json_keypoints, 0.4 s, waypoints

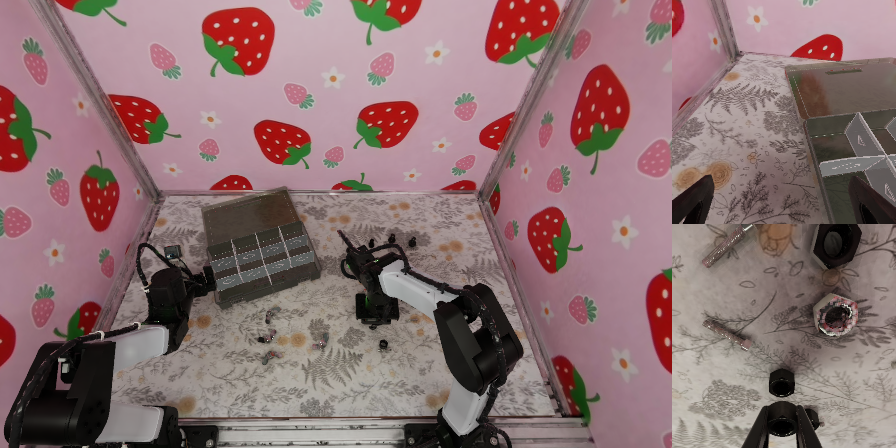R 261 -154 42, -2 -1 -100, -2 -100 1, 20. L 383 332 105, 90 20 -39, 21 -98 -2, 95. Camera -106 -53 892, 63 -1 -78, -1 -100 0
{"right": {"points": [262.8, -153.3, 161.9, 261.3, -134.2, 41.8, 260.3, -174.2, 42.1]}, "left": {"points": [275.5, 308.5, 152.8, 395.1, 276.2, 104.2, 371.2, 388.6, 106.7]}}

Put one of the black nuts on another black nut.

{"right": {"points": [266.8, -152.5, 151.9, 265.8, -138.7, 31.8, 265.1, -168.4, 32.1]}, "left": {"points": [275.6, 308.5, 152.9, 395.2, 276.1, 104.4, 371.3, 388.6, 107.0]}}
